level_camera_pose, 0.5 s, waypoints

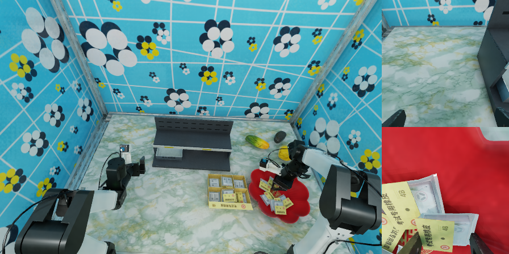R 409 772 360, -16 99 0, 58 9 81, 49. L -244 715 448, 1 40 92, 100 -1 -1, 93. Camera 797, 2 74 67, 100 -3 0
R602693340484599500558509581049 L439679362501540592600499499093

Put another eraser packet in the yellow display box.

R602694340485599500558509581038
